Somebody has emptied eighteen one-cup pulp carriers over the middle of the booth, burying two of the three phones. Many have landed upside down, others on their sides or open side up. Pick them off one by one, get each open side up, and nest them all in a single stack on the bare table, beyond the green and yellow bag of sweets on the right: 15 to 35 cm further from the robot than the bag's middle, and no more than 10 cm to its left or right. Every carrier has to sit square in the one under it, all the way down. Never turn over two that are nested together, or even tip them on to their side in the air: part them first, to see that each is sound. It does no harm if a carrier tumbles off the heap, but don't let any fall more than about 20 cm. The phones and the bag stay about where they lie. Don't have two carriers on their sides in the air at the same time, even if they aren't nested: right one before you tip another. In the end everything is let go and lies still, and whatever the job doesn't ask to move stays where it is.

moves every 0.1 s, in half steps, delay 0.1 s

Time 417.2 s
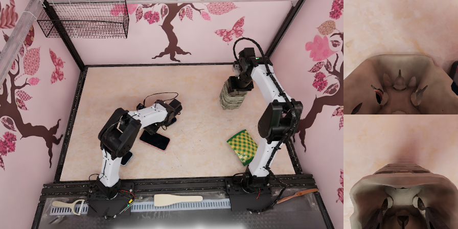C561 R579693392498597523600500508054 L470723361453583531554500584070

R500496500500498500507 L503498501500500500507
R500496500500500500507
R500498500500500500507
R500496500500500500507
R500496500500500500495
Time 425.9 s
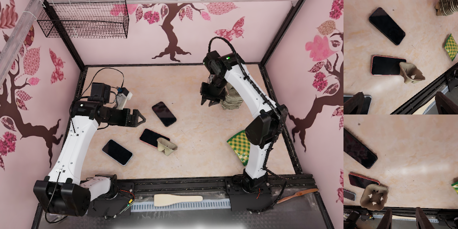C561 R537682362479597492597520483029 L462676343555579528583452472092

R442528458480516506500 L505482484486512482500
R432534447475518504500 L503478492486508482500
R423540441472516503500 L502482499490506485500
R423542441471518504500 L509488495492506488500
R426550443469520500500 L511492490493506490500
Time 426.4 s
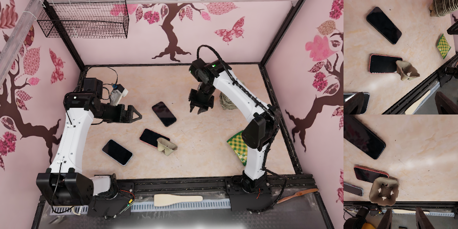C561 R524684354476596486595521476029 L460673343560577523579446473092

R429560444464522496500 L512492492494506492500
R427566445461522493500 L511492495494504492500
R432572450460520491500 L510492497494504492500
R452560464467518492500 L508494498495504494500
R459550469471516492500 L505496497
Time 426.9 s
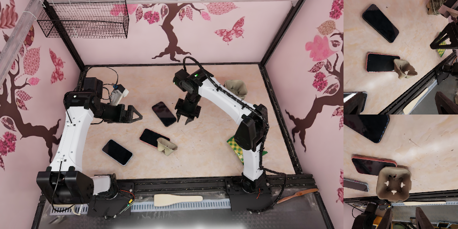C561 R511691344475593474593515466029 L461673342562576520578443473092

R466542473474516493500 L503498496
R466542473473514491500
R467542474474512493500
R473540478474512493500
R480536479477510494500
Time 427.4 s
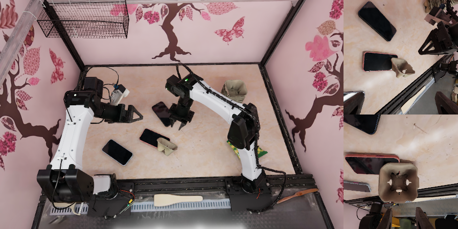C561 R504695340476591467591509459029 L462672342564575518576441473092

R485530483481508494500
R486530482481506494500
R485532483480506492500
R486536482478508491500
R489538479478508491500
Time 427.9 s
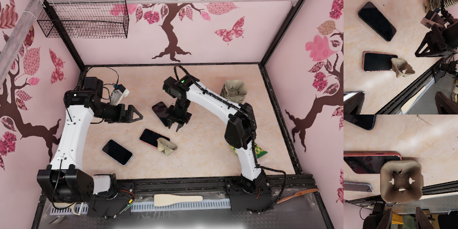C561 R502697339475590464589507456029 L462672342564575518576441473092

R495534478479506490500
R497528481482504491500
R499528485483504493500
R501528484485504492500
R502526486485502492500
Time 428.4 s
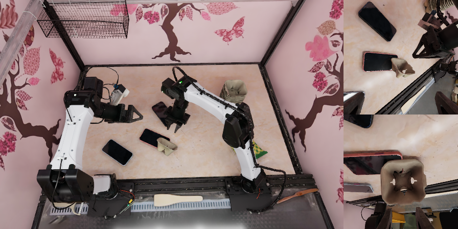C561 R500698339475589462589505454029 L462672342564575518576441473092

R502526486485502492500
R502524486486502494500
R503514489491502496500
R503502492
R504500494
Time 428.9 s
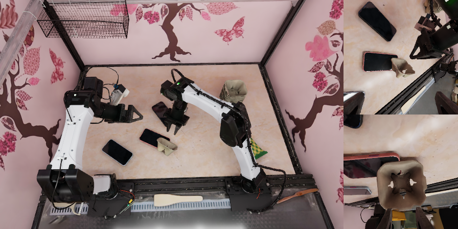C561 R500701338477587457588500453029 L462672342564575518576441473092

R504500495
R504502495
R504502498
hold
hold
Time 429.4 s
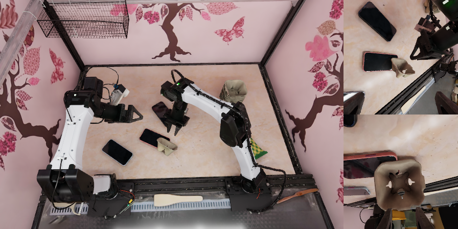C561 R501702337477587456588499453029 L462672342564575518576441473092

hold
R497506495500500504500
R494514488498500510500
R482530473497500521500
R468530467499500534500
R462510479505500536500
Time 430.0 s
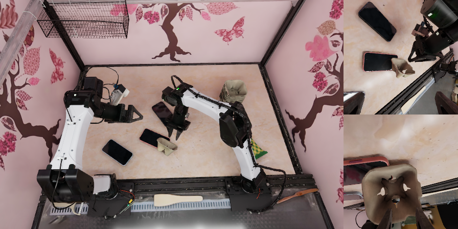C561 R502709332478584451588495453029 L462672342564575518576441473092

R453506492508500534500
R451506500510500529500
R458510497507500523500
R464508496507502519500
R468504498506502517500
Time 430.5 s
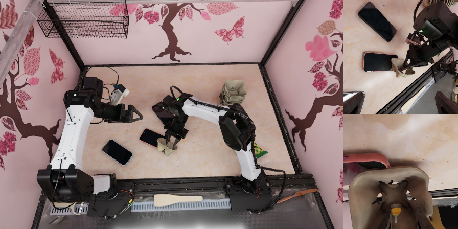C561 R498715327469581450588504453029 L462672342564575518576441473092

R471500501507502514500
R474494502507502514500
R477496503506500512500
R479496502506500512500
R479494504507500510500
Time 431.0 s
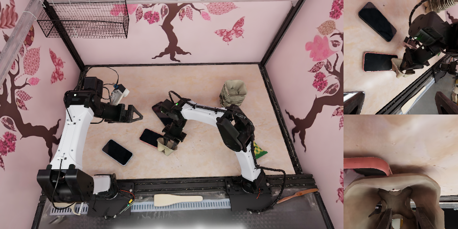C561 R496719325467580450588507453029 L462672342564575518576441473092

R481496503507502510500
R482492505505502509515
R486488507505500509515
R485484510505500511508
R485484510505500511500
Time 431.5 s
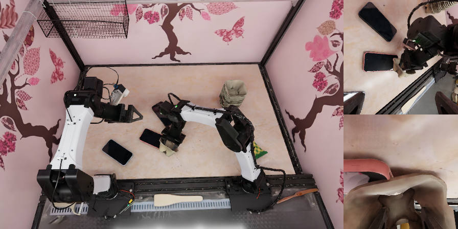C561 R495720324467580451588507452043 L462672342564575518576442473092

R487484509505500509500
R488484508506500508500
R492486506505500506500
R492486506505500504500
R496492502502500504521
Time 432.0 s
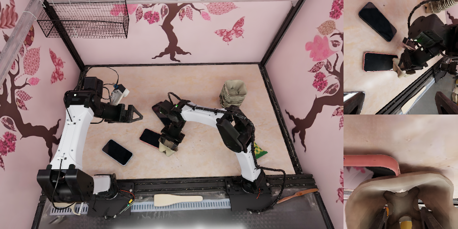C561 R494719325464580453587511453043 L462672342564575518576442473092

R498498501500500500520
R498500501500500500511
R498500501500500500509
R500500500500500500509
R500500500500500500509
R500500500500500500509
R500500500500500500509
R500500500500500500509
R500500500500500500509
R503494505500500500509
R505486511500500500509
R514472522500500500509
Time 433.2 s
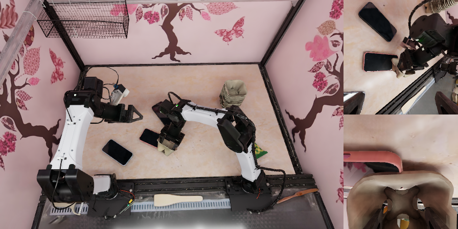C561 R493718325463580453587512453053 L462672342564575518576442473092

R523458531500500500509
R527460531499500498509
R528468524498498496509
R522480509498496496509
R516492501498496496509
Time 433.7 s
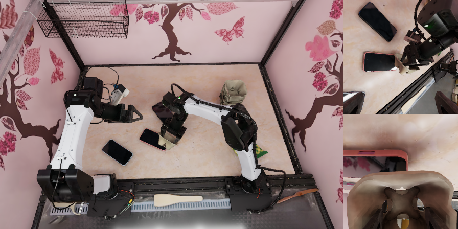C561 R495712331462580454586513452053 L462672342564575518576442473092

R514498497498498496509
R511500499499498498509
R509500500499498498509
R509500500499498498509
R507500501499500498509
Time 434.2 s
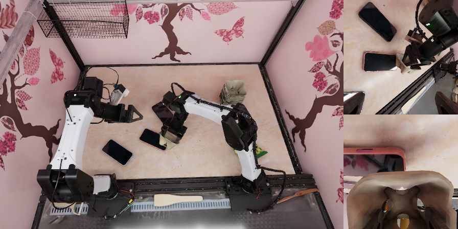C561 R496711330463580453587512453053 L462672342564575518576442473092

R505500502499500498509
R504500503500500500509
R501500502500500500509
R501500502500500500509
R498500501500500500509
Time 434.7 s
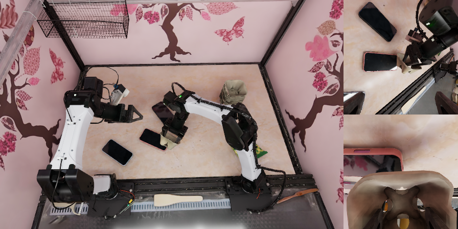C561 R497711330464580452587512453053 L462672342564575518576442473092

R498500501500500500509
R505486504505498497509
R511474508512496496509
R530444519522490491509
R549420529534484487509
R573406541543480483509
R594408548547478478509
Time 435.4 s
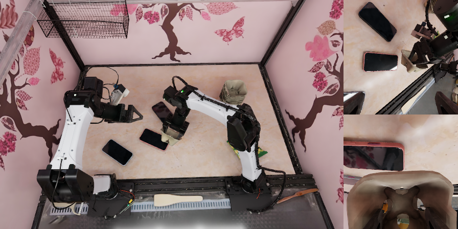C561 R499702333466585459590516458053 L462672342564575518576442473092

R615424554544478473509
R627438559545476470509
R619456556539478471509
R607466551534480474509
R594470548531480477509
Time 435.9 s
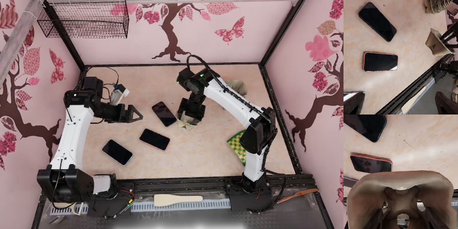C561 R518685344478596481595516473053 L462672342564575518576442473092

R566482533524484481509
R566482536525484483509
R568480541526484485509
R577476550529484485509
R565482543525488487509
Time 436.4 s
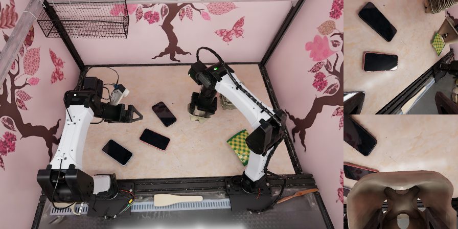C561 R531680351486599493598512483053 L462672342564575518576442473092

R565482543526488485509
R566486545526486485509
R576486553528484484509
R563492544524488485509
R564494546526488485509
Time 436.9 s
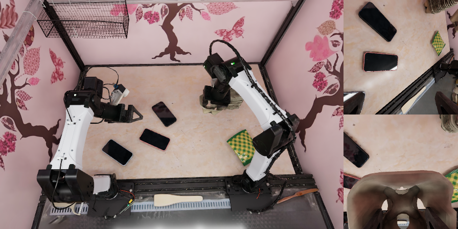C561 R544675358491599505599509490053 L462672342564575518576442473092

R564496550528486484509
R573494559529484483509
R560496552526488485509
R559498555527488486509
R563502558527486486509
